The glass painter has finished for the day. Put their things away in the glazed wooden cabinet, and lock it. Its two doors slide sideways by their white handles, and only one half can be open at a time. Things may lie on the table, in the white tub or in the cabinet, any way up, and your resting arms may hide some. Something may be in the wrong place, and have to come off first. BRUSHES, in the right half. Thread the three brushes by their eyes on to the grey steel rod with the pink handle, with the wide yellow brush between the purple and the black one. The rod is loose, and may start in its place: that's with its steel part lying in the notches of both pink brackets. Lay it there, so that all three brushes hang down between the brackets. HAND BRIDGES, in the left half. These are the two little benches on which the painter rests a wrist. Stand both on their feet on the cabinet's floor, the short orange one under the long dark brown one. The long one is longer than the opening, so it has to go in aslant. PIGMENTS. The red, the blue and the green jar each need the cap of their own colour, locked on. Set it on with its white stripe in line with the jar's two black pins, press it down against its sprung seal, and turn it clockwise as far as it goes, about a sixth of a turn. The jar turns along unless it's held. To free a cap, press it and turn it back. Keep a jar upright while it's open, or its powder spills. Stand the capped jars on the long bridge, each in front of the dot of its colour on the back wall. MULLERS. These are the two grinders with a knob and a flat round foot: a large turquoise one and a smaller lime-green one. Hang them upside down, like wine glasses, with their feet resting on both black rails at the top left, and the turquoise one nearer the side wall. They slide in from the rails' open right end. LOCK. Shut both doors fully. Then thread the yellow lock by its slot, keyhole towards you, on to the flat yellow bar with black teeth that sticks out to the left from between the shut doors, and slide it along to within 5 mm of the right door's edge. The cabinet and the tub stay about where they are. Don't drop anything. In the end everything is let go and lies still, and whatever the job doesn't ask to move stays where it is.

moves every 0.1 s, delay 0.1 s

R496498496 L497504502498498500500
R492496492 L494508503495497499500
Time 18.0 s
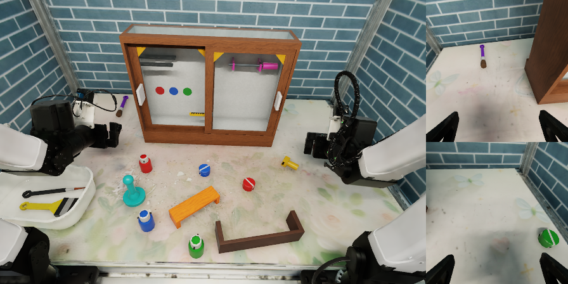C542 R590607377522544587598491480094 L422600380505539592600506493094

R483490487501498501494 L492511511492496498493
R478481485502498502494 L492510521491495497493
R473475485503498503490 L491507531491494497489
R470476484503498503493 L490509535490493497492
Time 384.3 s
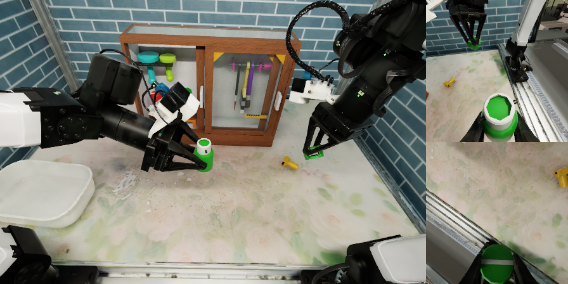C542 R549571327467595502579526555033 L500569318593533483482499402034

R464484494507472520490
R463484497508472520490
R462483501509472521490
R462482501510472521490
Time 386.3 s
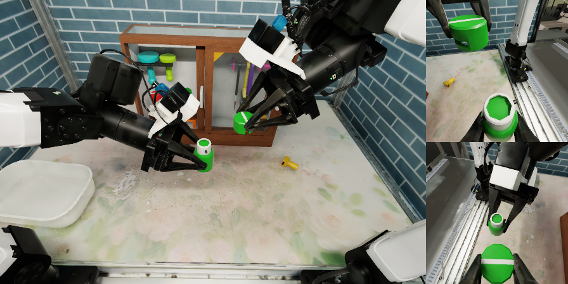C542 R512550322420556477473500596033 L500569318593533483482499402034

R473491498504494511490
R472493496502496509490
R471497495499497508490
R472501497498498506490
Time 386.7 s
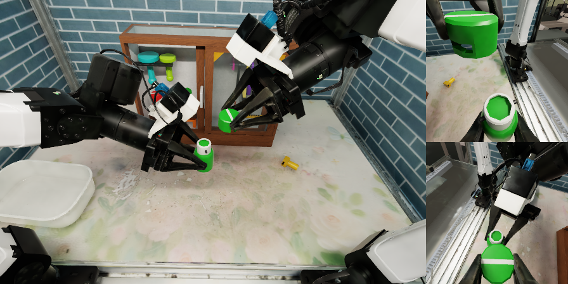C542 R505548320418552476467493594033 L500569318593533483482499402034

R473505499497499504490
R479504502497500503490
R482507504497500502490
R484508505498500502490
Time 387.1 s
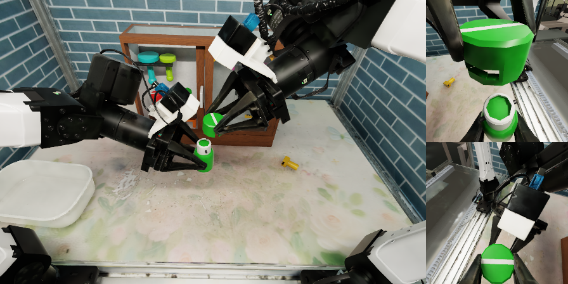C542 R500548318418551474467494594033 L500569318593533483482499402034

R484510504497499502490
R486509504
R486509505498499501490
R486511504497499501490
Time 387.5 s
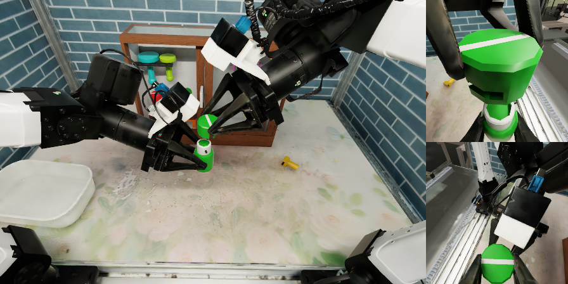C542 R498549318418550474468495594033 L500569318593533483482499402034

R487512504497498501490
R488511504497498501490
R489509504
R490508505499499502490
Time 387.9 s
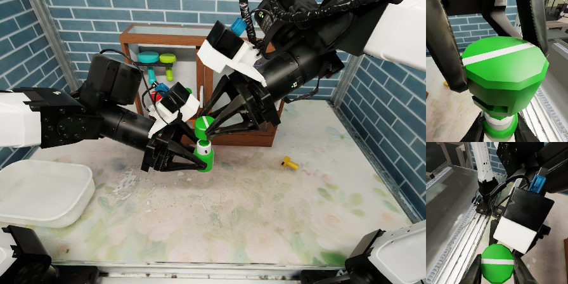C542 R497550318418551474468496595033 L500569318593533483482499402034

R491508507
R492508507
R492506506
R492506505
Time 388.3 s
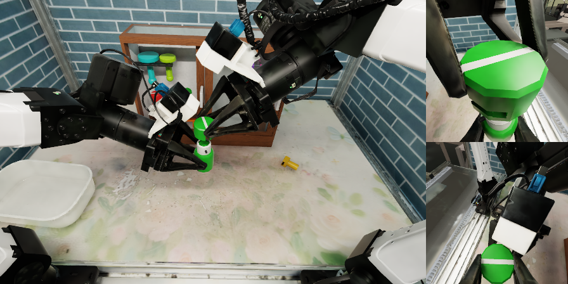C542 R497550318418551474468496595033 L500569318593533483482499402034

R492506505
R492506505
R492506505
R493506504
R495505503
R497501500
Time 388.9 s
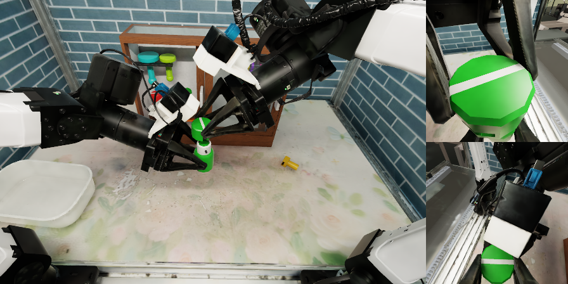C542 R495552319418551474468496595033 L500569318593533483482499402034

R498498498
R499497497
R500498498
R500499498
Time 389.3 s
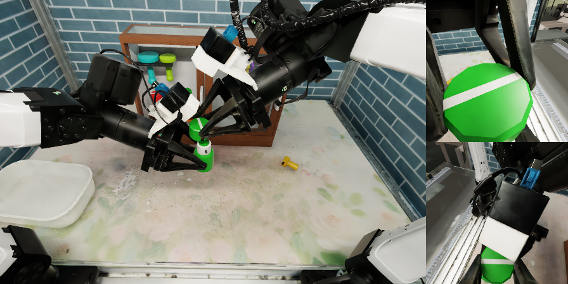C542 R495552320417549473467496594033 L500569318593533483482499402034

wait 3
R501501500
R502501499
R503503498
R504503497
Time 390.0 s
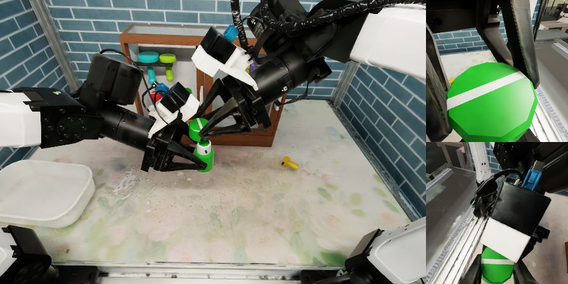C542 R495552319417549473467497594033 L500569318593533483482499402034

R504502497
R505500496501500500490
R505498496
R505497497
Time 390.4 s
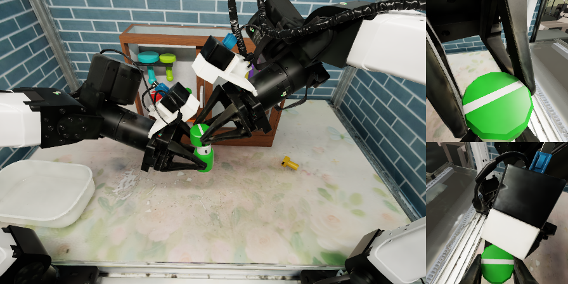C542 R495554319418550472467499594033 L500569318593533483482499402034

R504496497
R503496498
R503496498
R503496498
R503497499
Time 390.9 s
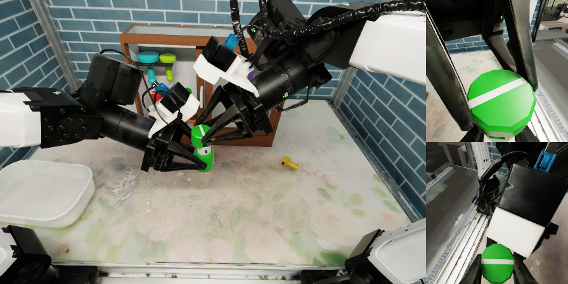C542 R496554318418550472467498594033 L500569318593533483482499402034

R502499500
hold
hold
hold
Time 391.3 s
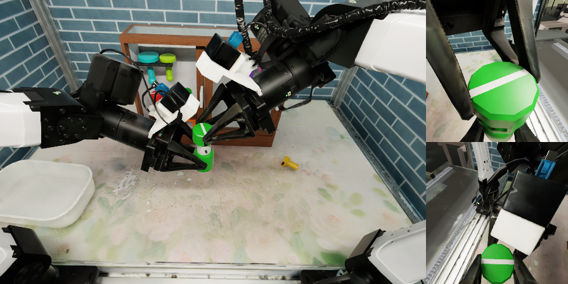C542 R496553318417549473467497594033 L500569318593533483482499402034

hold
R501502501499501499490
R501502501
R501502501
hold
R501501501
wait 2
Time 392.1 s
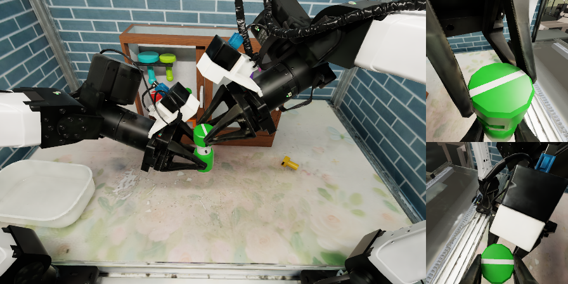C542 R497554318418550473467498594033 L500569318593533483482499402034

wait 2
R500501500
R500502501499501499490
R499504501
R499505501498501499490
R499507501498500498490
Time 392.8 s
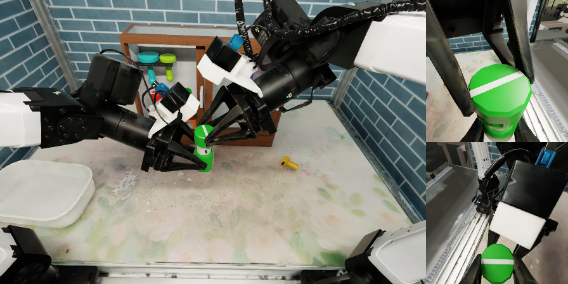C542 R497555318418550472468499595033 L500569318593533483482499402034

R498508502498500498490
R498508502498500498490
R498509502497501498490
R498510502497501498490
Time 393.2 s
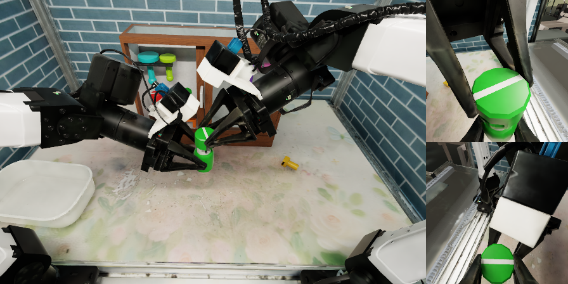C542 R497556318418550472467500595033 L500569317593533483482499402034

R498510502497500497490
R499509502497501497490 L501498501
R499508502497501497490 L501497501
R499508502498501497490 L501497501
R499508503498501497490 L501497501
R499508502498501497490 L501497501
R499508502498501497490 L501497501
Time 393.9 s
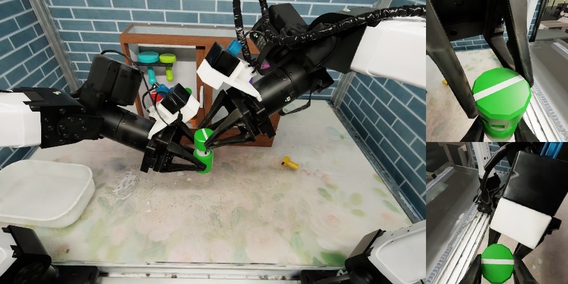C542 R497556318418550471467500594033 L499570317592534483482498402034

R499508502498501497490 L501497500
R500507502498501497490 L501497500
R501506501498501497490 L501497500
hold
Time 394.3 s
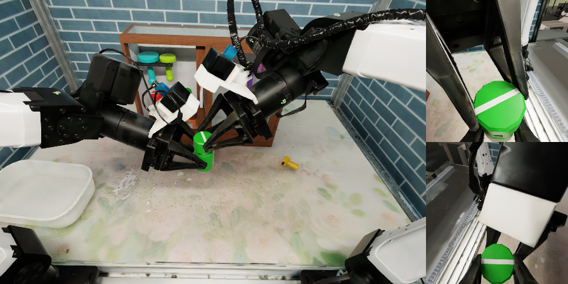C542 R496559318419551470468504595033 L500569318593533483483500402034

R501496499 L499501498
R501496499 L499500498
R501496499
R501496499
R501496499
R501497500
R500498500
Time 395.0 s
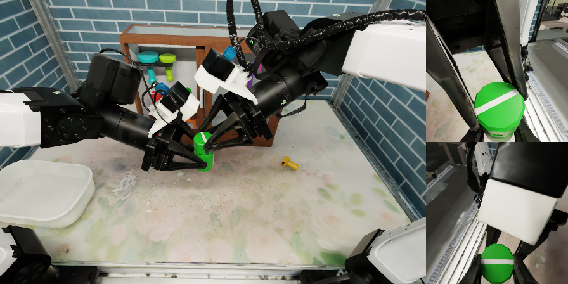C542 R496559318419551471468504595033 L500569318593533483482500402034

hold
hold
hold
hold
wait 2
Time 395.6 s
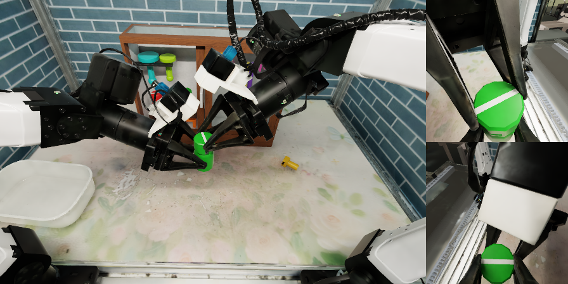C542 R496558318419551471468503595033 L500569318593533483482499402034

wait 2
R500499500501499500490
R500501500502498501490
R500503500502498501490
R500507500502498501490 L500502500
R500510500502497501490 L500502500
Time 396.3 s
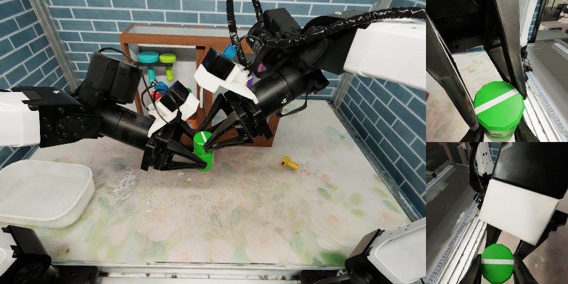C542 R496558318419551471467503595033 L500569318593533483482499402034

R500513500502498501490 L500502500
R500515500 L500502500
R500515500
R500515500
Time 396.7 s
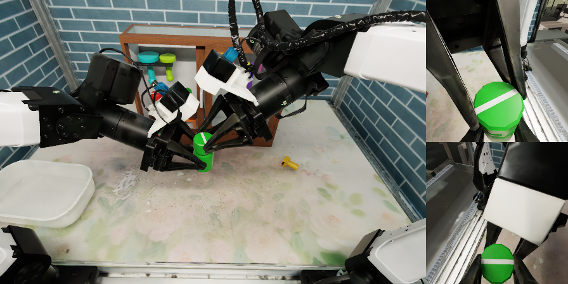C542 R496559318419551471467500594033 L499569317593533483482498402034

R501514500
R501513500
R501513500
R501513500
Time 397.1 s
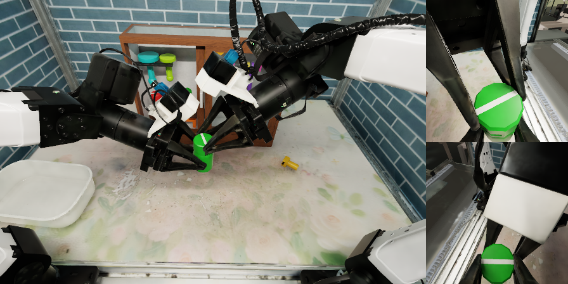C542 R496559318419550471467500594033 L499569317593533482482498402034

R501513500
R501511500
R501510501 L501499501
R501508501 L502497502
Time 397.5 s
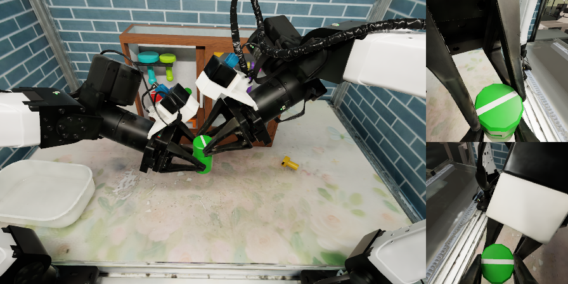C542 R496560318418550471466499594033 L499570317592534482482497402034

R501508501 L502497502
R501507501499502497490 L502497501502499498490
R501507501498503497490 L502496501502498498490
R501506501499504497490 L502495501502497498490
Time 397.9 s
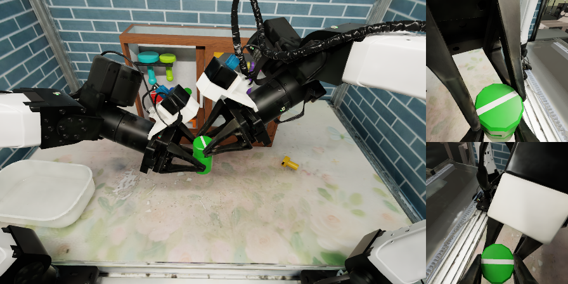C542 R496561318418549471465498594033 L499571317592535483483497402034

R501503501499506498490 L501493502502495498490
R501501500499508498490 L501492503503493498490
R500500500499510498490 L501490503503491497490
R500500502499512498490 L500490503503490497490
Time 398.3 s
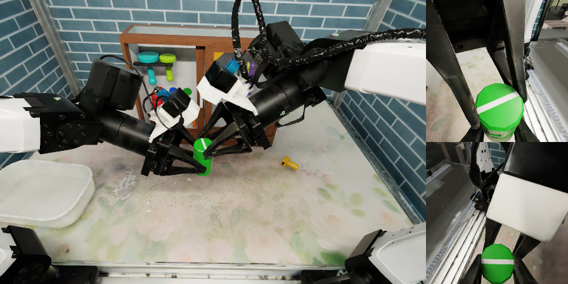C542 R496562318417549474469498595033 L499572318593535486486496401034

R500500502498513498490 L500491504503488498490
R500500504498515498490 L500490505503486498490
R500499504498516498490 L501490506503485498490
R500499505498517498490 L500490506503484497490
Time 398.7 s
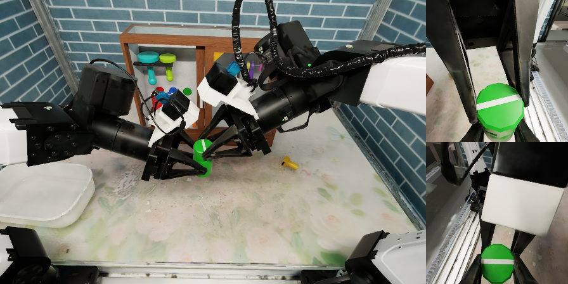C542 R496562317415549481478498597033 L499572317593536494495496400034

R500499506498518498490 L500490508503483497490
R500500507498518498490 L500490509503482497490
R501499507498519499490 L500489510503482497490
R501498508499519499490 L500488511504481496490
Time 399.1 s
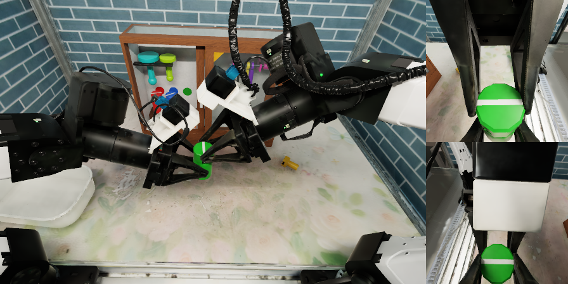C542 R496563317414550492490500599033 L499573316593537505507496400034

R500497508499519500490 L500487511504481496490
R500497509499519500490 L499486512505481496490
R500496509499518501490 L499486512505481496490
R500496509499518501490 L499485512505481495490
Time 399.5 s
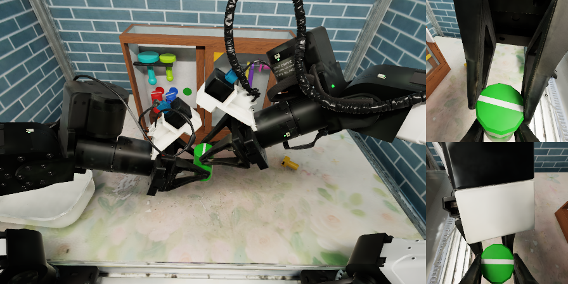C542 R496563317414552504504500600033 L499573316591539518521497402034

R500496509499516501490 L499485512505483495490
R500494509499515502490 L499484512505485494490
R500493508500511502490 L499482512505487494490
R500493506500508502490 L499482510505489494490
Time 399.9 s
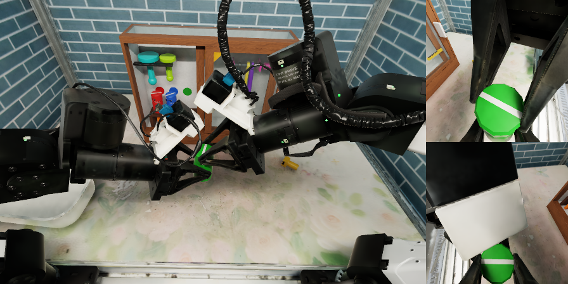C542 R497564317416553513516500599033 L499574317587540528532497405034

R500493505500505503490 L499482509505493494490
R500492503500502503490 L499482508505496494490
R500490503 L500482507506498494490
R500488502500499502490 L500482506506499494490
